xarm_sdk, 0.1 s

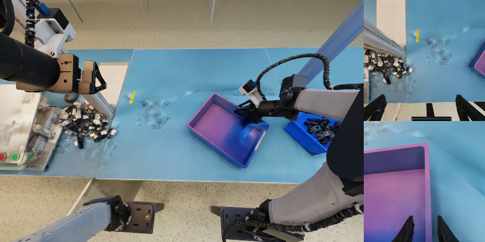R 394 -200 56, 40 63 -67, 79 -61 -11, 33. L 276 251 320, 48 0 -88, -1 -100 -1, 93. Camera 55 3 566, 48 5 -88, 5 -100 -3
right.set_servo_cartesian([394.1, -199.8, 55.8, -171.0, -47.6, 45.7])
right.set_gripper_position(300)
left.set_servo_cartesian([276.0, 251.3, 319.6, -179.5, -28.8, -0.5])
left.set_gripper_position(850)

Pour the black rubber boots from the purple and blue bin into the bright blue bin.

right.set_servo_cartesian([389.2, -213.5, 111.0, -171.4, -46.4, 45.8])
right.set_gripper_position(389)
left.set_servo_cartesian([276.0, 251.3, 319.6, -179.6, -28.8, -0.5])
